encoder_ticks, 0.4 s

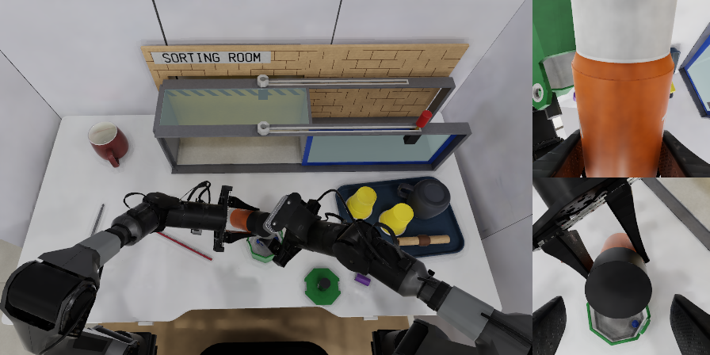R joints 49 76 -54 12 30 -18, 228 -22 186, 38 58 -72, 85 -53 1, 72. L joints -19 94 -46 -84 54 -27, 261 31 125, 6 -88 -46, 92 -13 38, 50. Camera 2 2 868, 45 -1 -89, 0 -100 1
2609,2911,1438,2182,2384,1838,72,1828,3121,1527,1090,2665,1745,50

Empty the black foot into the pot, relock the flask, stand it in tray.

2619,2992,1438,2203,2305,1814,72,1828,3121,1527,1089,2665,1745,40
